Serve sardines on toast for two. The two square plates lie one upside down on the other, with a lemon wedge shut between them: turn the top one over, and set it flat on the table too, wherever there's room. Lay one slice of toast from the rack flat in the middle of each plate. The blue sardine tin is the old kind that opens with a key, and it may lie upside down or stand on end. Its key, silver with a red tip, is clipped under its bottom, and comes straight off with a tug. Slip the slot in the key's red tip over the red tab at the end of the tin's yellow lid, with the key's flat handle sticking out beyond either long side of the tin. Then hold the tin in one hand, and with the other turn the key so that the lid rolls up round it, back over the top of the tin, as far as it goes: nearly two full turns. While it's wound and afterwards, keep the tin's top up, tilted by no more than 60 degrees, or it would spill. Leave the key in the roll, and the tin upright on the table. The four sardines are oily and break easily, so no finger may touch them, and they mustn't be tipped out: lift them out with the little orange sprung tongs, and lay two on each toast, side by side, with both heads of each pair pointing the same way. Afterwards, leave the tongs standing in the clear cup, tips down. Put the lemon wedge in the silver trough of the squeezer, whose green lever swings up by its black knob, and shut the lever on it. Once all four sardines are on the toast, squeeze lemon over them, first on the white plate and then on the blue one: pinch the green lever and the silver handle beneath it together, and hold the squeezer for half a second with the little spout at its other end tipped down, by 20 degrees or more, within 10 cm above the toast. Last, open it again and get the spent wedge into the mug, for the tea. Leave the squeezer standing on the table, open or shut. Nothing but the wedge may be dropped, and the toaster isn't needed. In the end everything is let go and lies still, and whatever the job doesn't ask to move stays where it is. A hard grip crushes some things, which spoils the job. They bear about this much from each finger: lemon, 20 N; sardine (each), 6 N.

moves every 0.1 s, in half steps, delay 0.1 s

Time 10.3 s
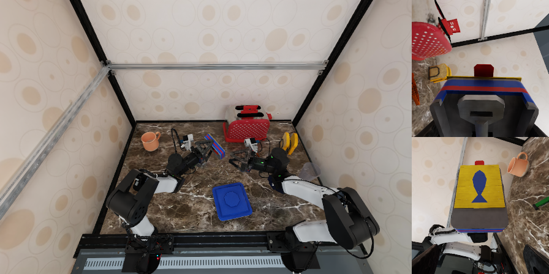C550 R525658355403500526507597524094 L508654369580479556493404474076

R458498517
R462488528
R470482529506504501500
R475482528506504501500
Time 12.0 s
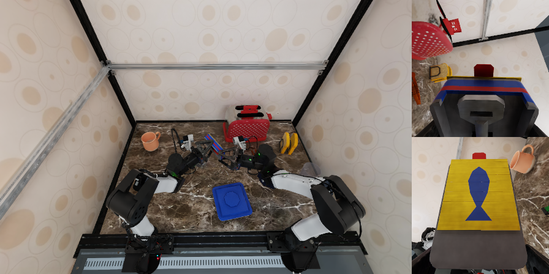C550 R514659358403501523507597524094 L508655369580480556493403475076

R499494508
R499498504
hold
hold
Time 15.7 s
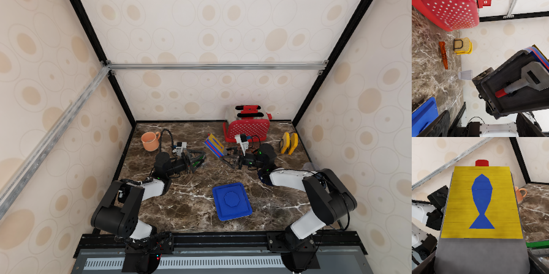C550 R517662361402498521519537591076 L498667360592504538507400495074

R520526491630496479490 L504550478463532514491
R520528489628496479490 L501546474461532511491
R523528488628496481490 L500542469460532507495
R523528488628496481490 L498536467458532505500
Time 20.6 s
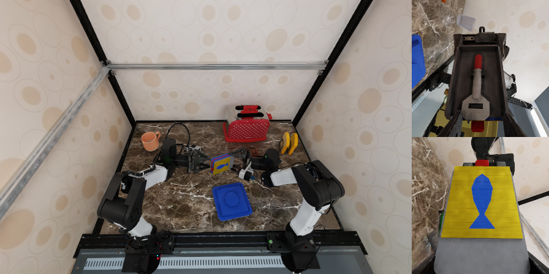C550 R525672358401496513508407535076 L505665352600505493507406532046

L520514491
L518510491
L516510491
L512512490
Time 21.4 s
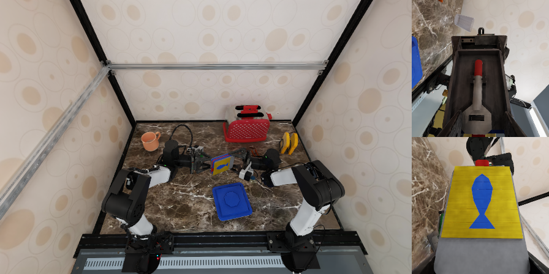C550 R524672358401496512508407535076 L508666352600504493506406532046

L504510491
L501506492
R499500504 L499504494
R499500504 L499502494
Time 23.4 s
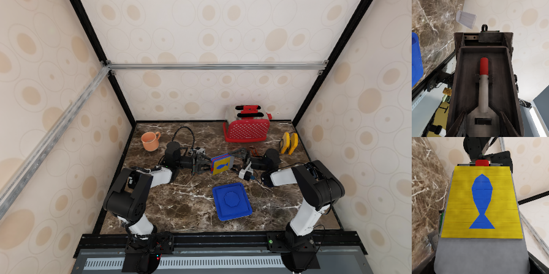C550 R525673358401497513508407536076 L509667350600504491507406534033

L503498505500498500490
L503498505500498500490
R498496498 L503498505500498500490
R498496498 L503498505
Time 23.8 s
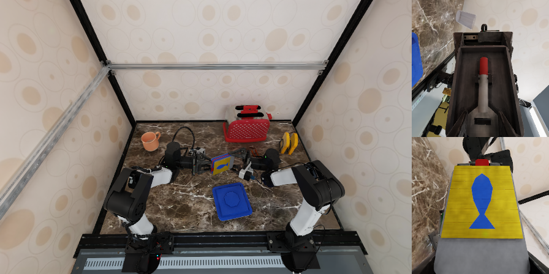C550 R525673358401497513508407536076 L509667350600504491506406534033

L504498503
L503498505
L503498505
L503498505
L503498505
L501498504
L502498502
L502498502
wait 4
L487506516
L474512530498500500490
L465516546
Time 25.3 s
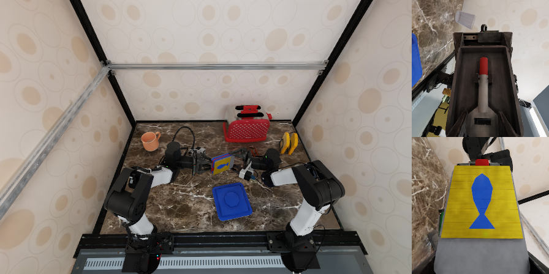C550 R525673359401496514508407535076 L510667351599503490506406534033

R499500496 L457520557
R498500491500494500490 L456520553500494502490
R497500485500490500490 L454522551502488502490
R497500485500488500490 L460520539500486502490
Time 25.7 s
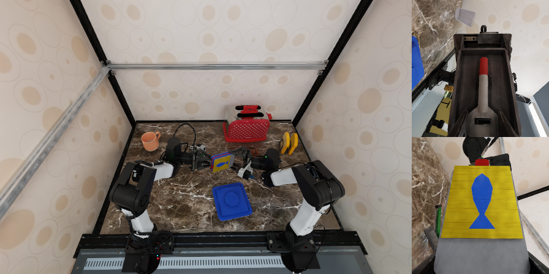C550 R525672361402496517510406534076 L508668356599503487507406534033

R499506486498490500490 L471512527502490500490
R500512488494492499490 L476502522504492499490
R499514492494496497490 L474498520506492499490
R501516496494498497490 L474498520506492499490
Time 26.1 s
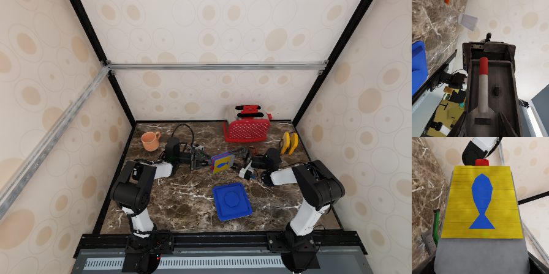C550 R525670359401495512509406532076 L507670357599504488508407536033

R502516500494500497490 L474498520506492499490
R502516500494502497490 L479498516506494499490
R502514502 L486498510
R502512502 L495498503
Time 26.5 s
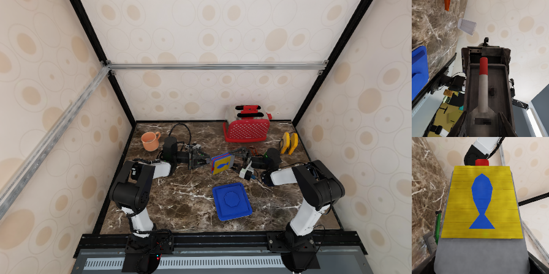C550 R525671359401495512508406534076 L504670359600504492506406534033

R502510502
R502508502
R502504502
hold
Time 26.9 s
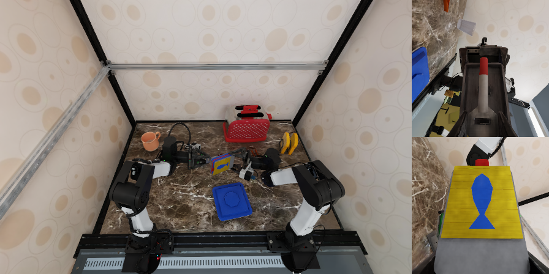C550 R525672358401496512508407535076 L504670359600503491506406533033

hold
hold
hold
hold
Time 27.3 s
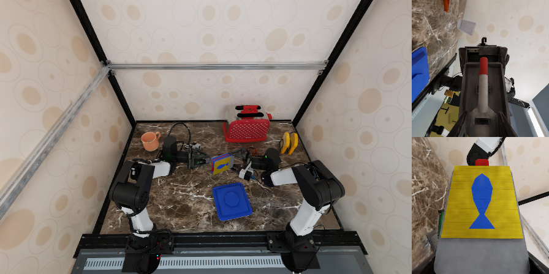C550 R525672359401496513508407535076 L504670359600503491506406533033

hold
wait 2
R508508499482510499490 L505500507503488505490
R516518499464520495490 L509500516506478509490
R532518481437534490490 L509490520525462521490
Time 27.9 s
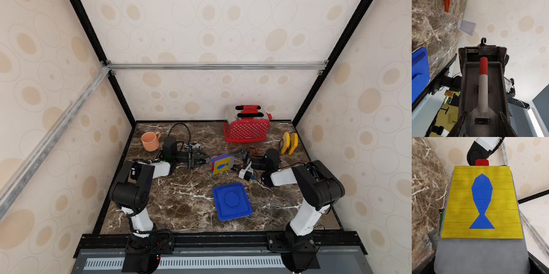C550 R525676358401499517508409541076 L504671361600505494507406534033

R543502465423544488490 L507476520546452529490
R551486456417552487490 L499470506562454540490
R553492457413554488490 L488484498566456549490
R542512471408556489490 L474512497564460559490
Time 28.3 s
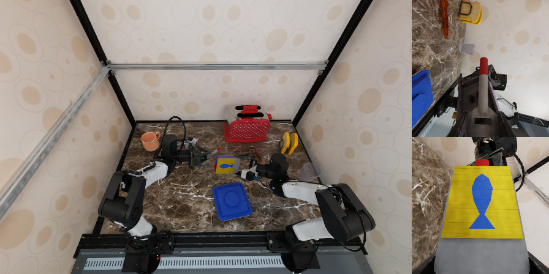C550 R532670352408512538517425564076 L505663362597516517514401509033

R536528480404558489490 L468528498563462565490
R518536499404556491490 L463536501564468571490
R509520516412558494490 L460536507564470575490
R492504535419556497490 L459534515563474579490
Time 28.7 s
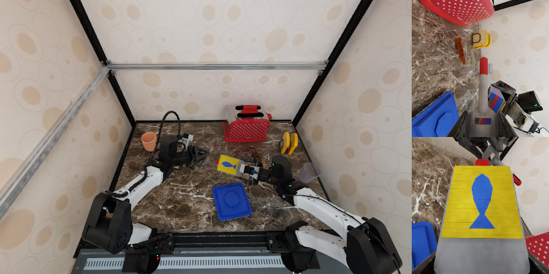C550 R535675350423539550533458584076 L501663361586533539542411483033

R482504543423556500490 L460528521564476581490
R473504546430548503490 L460524527562480583490
R472498540440544507490 L461512534562482585490
R474482530459532511490 L459502537559488586490
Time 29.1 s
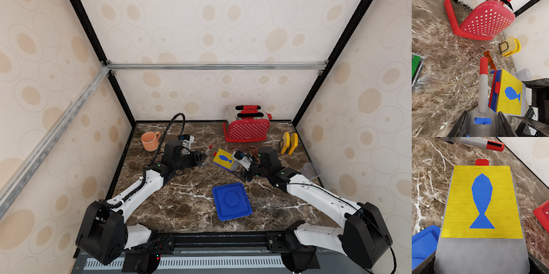C550 R532680357438562548553488584076 L498670362567550555573440466033

R473468526475522514490 L457498535555490587490
R479460516491512515490 L456496531551494589490
R479458512500504512490 L456498527546496592490
R480458509504500511490 L478496518537500576490
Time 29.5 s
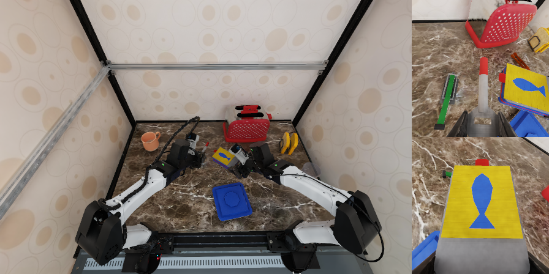C550 R531681359443568546563500578076 L495669366546557569588482456033

R480456509508498512490 L500492510530502560490
R478454510510496512490 L516492503519502538490
R478454510510496512490 L523492498512500521490
R480456511510496512490 L510492502508496510490
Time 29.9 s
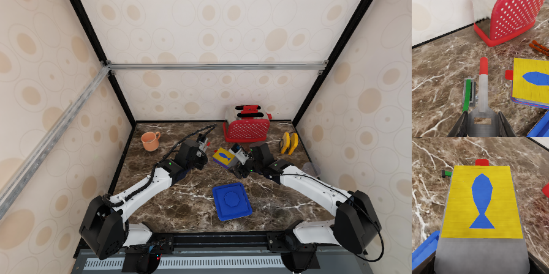C550 R531680360443567546563500578076 L497670366536559572587507451033

R484464507508496510490 L502492502507494505490
R489478504507496507490 L497490506508494503490
R492488501503496505490 L499488504508494503490
R496490499 L499488504506496501490
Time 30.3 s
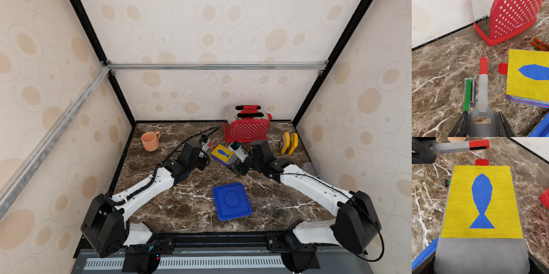C550 R529677361440564548562500578076 L498670366534559573587509452033

R498492500 L499488504506496501490
R500494500 L499490504506496501490
R500494500 L502490502
R502496502 L502492502
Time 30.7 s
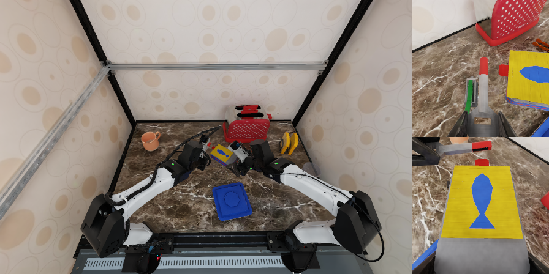C550 R529676361439564547562501579076 L498670366532559574588511453033

R502496502 L501492504
R502496500 L499494504
L502494502
L502496502
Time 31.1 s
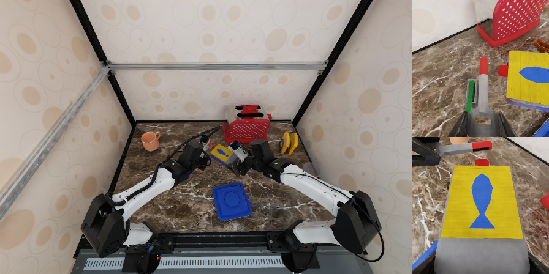C550 R529676361439563547562501579076 L498669366532558575588511454033

hold
hold
hold
hold
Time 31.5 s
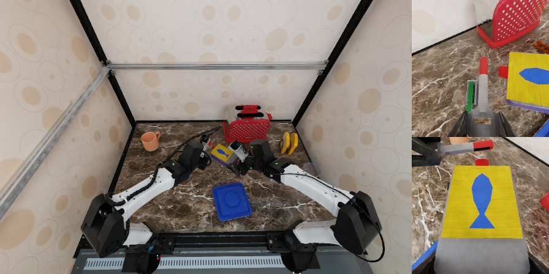C550 R529676361439563547562501579076 L498669366532558575588511454033

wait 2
L498502500512524533490
L498502500527546564490
L498504500524542559490
L498504498515530541490
L496504499508516522490
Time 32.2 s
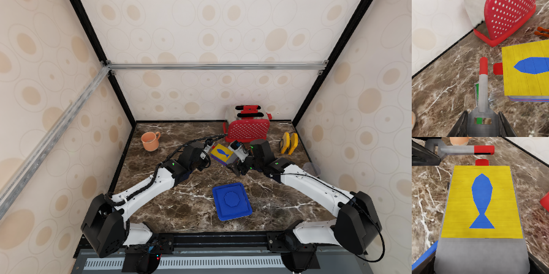C550 R529676361439563547562501579076 L498669366532557575574535442033

L498504500504508513490
L498506498501504508490
L498506498
L496506497
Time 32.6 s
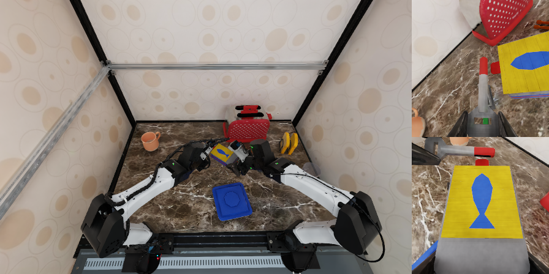C550 R529676361439563547562500579076 L498669366532557576570540440033

L498506498
L498506498
L496506499
L498506500
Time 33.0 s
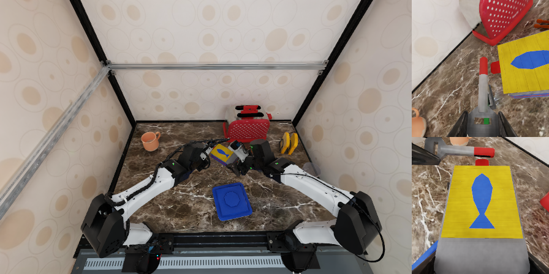C550 R529676361439563547562500579076 L497669366532557576569540440033

L498506500
L500504498
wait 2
L507500495500502500490
L514498490500504500490
L514498490
L512498492
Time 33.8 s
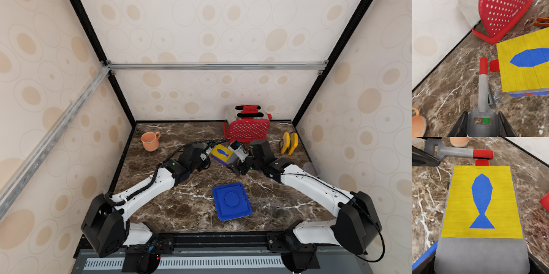C550 R529676361439563547562501579076 L498669366532558575569541440033

L509498496
L507498497
L507498497
L507498497
L507498497
L504498499
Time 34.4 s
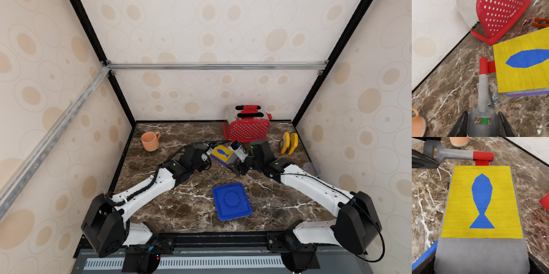C550 R529676361439563547562501579076 L499669365532558575568541439033

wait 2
L502500500492498486490
L500502500484496475490
L500504500478494463490
L505504497473496456490
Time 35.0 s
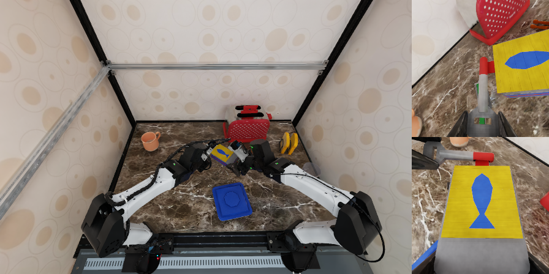C550 R529676361439563547562501579076 L499669365535559573572533439033

L505504493475496459490
L508502489477496461490
L510502488478498463490
L508502487480498466490
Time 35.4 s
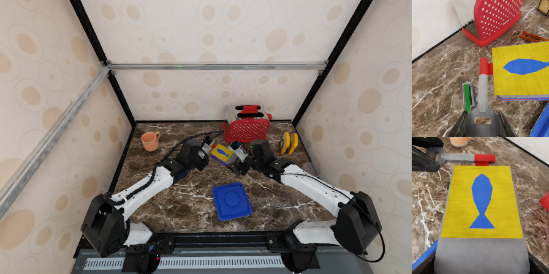C550 R529676361439563547562500579076 L500670364544560567577513438033

L504502491484498475490
L501502494491498482490
L497502495496498489490
L494502497498500491490
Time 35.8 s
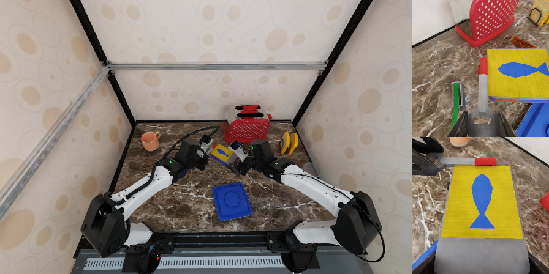C550 R529676361439563547562500579076 L502670364548560564579502438033

L494502497
L494502497
L494500497
L494500497
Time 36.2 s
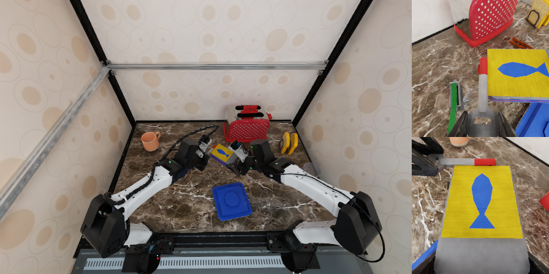C550 R529676361439563547562500579076 L501670363550559563579499438033

L496498499
hold
hold
hold
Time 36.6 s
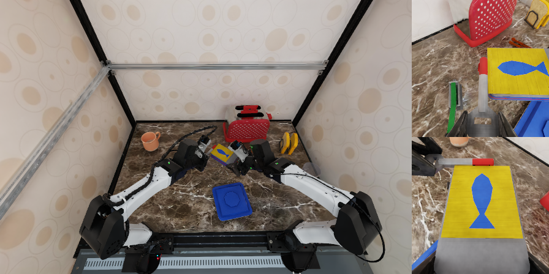C550 R529676361439563547562500579076 L501670363551559563578499438033

L500498502502498502527
L500500500502498502527
L498498502502498502519
L498498502
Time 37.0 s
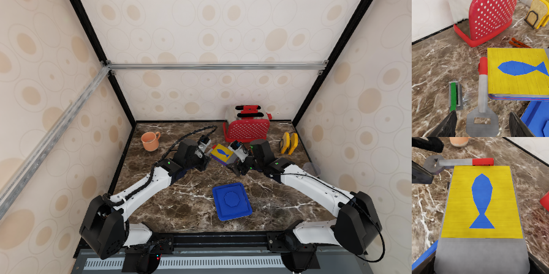C550 R529676361439563547562500579076 L501670363551559563578499438059

hold
hold
L500500500494494487506
L500500500489490472506
L502500500485488459500
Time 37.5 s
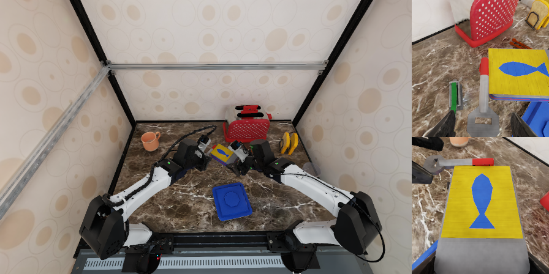C550 R529676361439563547562500579076 L501670363551558564580496440065

L502502500482486452500
L508498499481488448500
L513494498482488446500
L513490498482488444500
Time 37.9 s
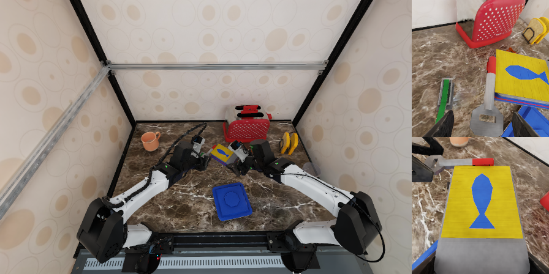C550 R529676361439563547562500579076 L500671363557552564582473449065

L512488500482488444500
L510486502482488444500
L510486502484488444500
L508486499484488444500
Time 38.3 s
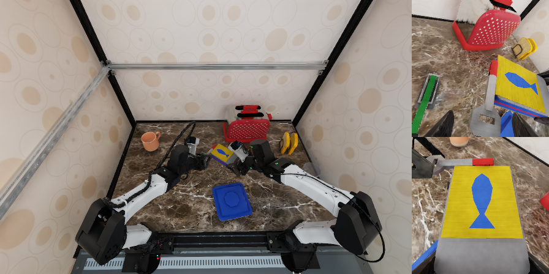C550 R529676361439563547562500579076 L500671364563543565576449460065

L508484499484488444500
L508482501484488442495
L508480503484488442495
L508484501484488442500
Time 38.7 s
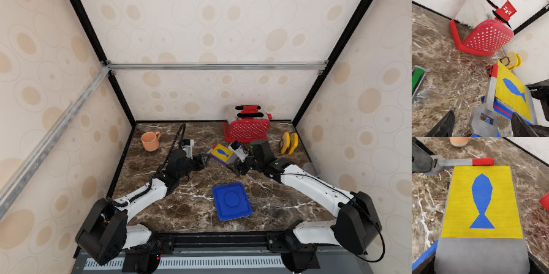C550 R529676361439563547562500579076 L501671363567532567564429471061

L510486500484490444500
L508492499482490446489
L508496501482490446489
L506498503482488446488
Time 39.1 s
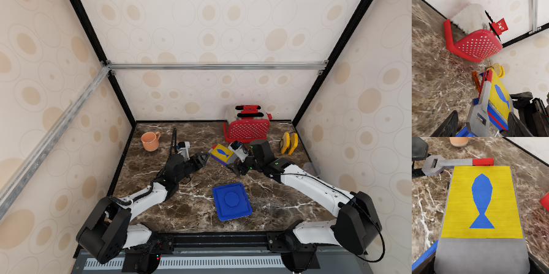C550 R529676361439563547562500579076 L501669363569520570544412481050

L506498503482486446493
L506496503482486446489
L504492503482484446493
L501492504482484446489
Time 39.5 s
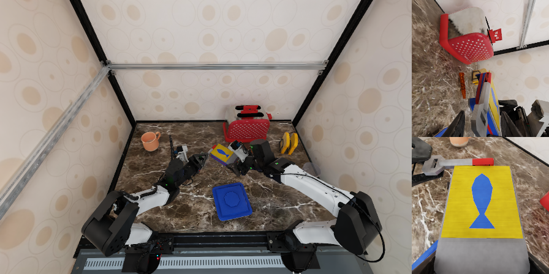C550 R529676361439563547562500579076 L501669363567510573522403493037

L499496504481484448493
L499498504487488461500
L500500502492492476500
L500500502496496487500
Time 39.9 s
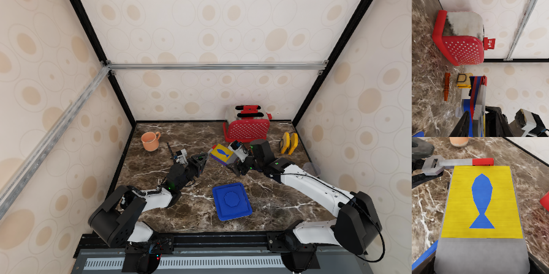C550 R529676361439563547562500579076 L501668364563502577502400500030

L500506500497498493500
L502512498
L502516498
L504516499
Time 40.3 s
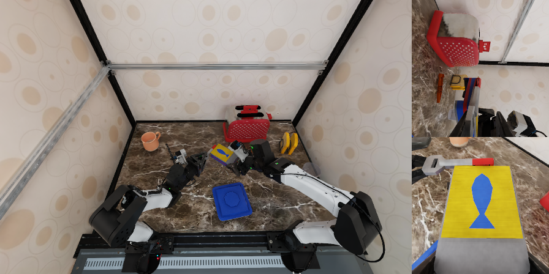C550 R529676361439563548562500579076 L501667364563499578499400500030

L502512498
L502506498
hold
hold
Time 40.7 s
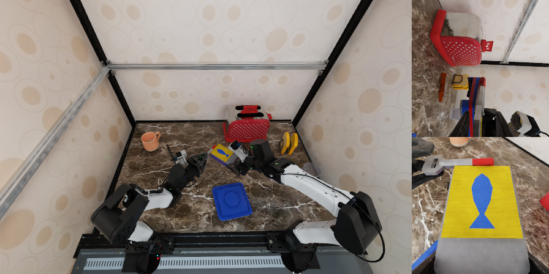C550 R529676361439563548562500579076 L501669364563501578499400501030

hold
L500500500502500502470
L500500500501500504470
L500500500501500504488
hold
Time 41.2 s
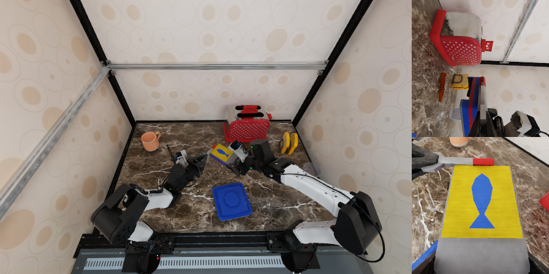C550 R529676361439563548562500579076 L501669364563501578499400501005

L500500500533500543500
L502498500564498583500
L502494498591498614496
L502492498604498631496
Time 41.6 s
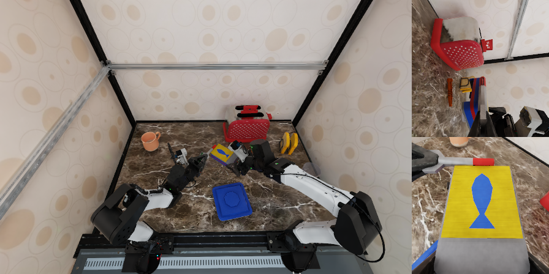C550 R529676361439563548562500579076 L501669364563501578526406480005

L505490497610498640496
L505490497614496645496
L507490495615496647496
L509490496617496650496
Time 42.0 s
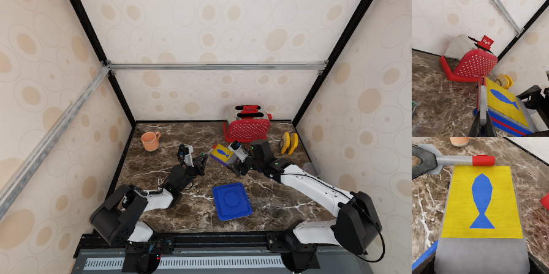C550 R529676360439563547561501579076 L502669363562500579573462443005

L509492496617496650496
L511490496619498650496
L511490496618498652496
L511492494620498652496
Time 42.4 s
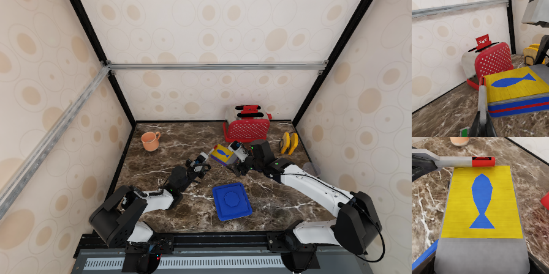C550 R529676360439564547561501579076 L503670362562500579570547446005

L513492494620498652496
L514494492620498652496
L511492496589498612496
L506492499556500571496
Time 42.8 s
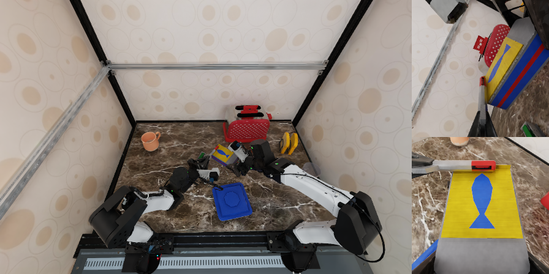C550 R529676360439564547561501579076 L504670362561500579516598487005

L504490499530500536496
L504492501515502517496
L504492501507502507496
L504492501
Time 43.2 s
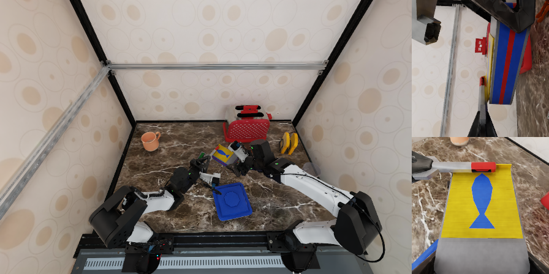C550 R529676360439564547561501579076 L504670362562500579501600500005

L502492500
L502492500
L502492500
L502494500
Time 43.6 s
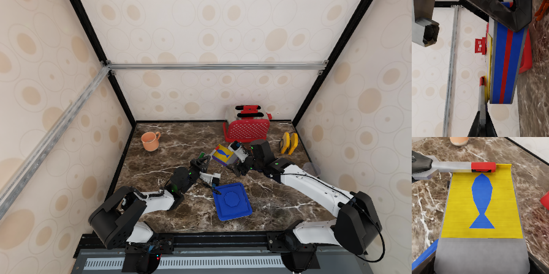C550 R529676360439564547561500579076 L504670362562500579499600500005

L502494500
L502494500
L502494500
L500496500
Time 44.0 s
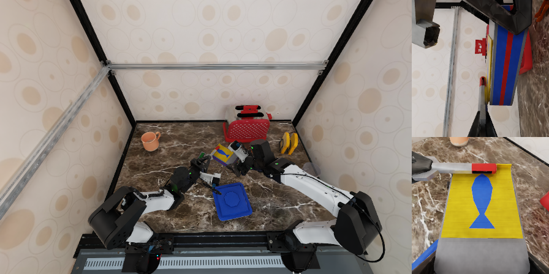C550 R529676361439563548561500579076 L504669361563500578500600500005

hold
hold
hold
L498498500500498500540
